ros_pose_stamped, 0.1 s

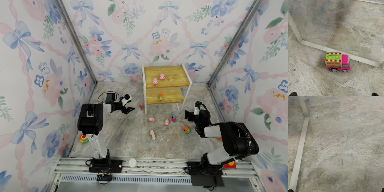R 377 -298 62, 89 4 -45, 3 -100 -3, 93. L 420 176 79, 40 -81 -43, -90 -43 -1, 76. Camera -127 61 869, 63 2 -78, 2 -100 -1
right_pose: {position: {x: 0.3773, y: -0.2978, z: 0.0621}, orientation: {x: -0.852, y: -0.005, z: -0.523, w: 0.019}}
right_gripper: {position: 0.0926}
left_pose: {position: {x: 0.4196, y: 0.1759, z: 0.0790}, orientation: {x: 0.714, y: -0.453, z: 0.456, w: 0.279}}
left_gripper: {position: 0.0765}

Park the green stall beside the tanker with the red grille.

right_pose: {position: {x: 0.3773, y: -0.2977, z: 0.0621}, orientation: {x: -0.852, y: -0.005, z: -0.523, w: 0.019}}
left_pose: {position: {x: 0.4191, y: 0.1740, z: 0.0754}, orientation: {x: 0.689, y: -0.465, z: 0.464, w: 0.307}}
left_gripper: {position: 0.0779}
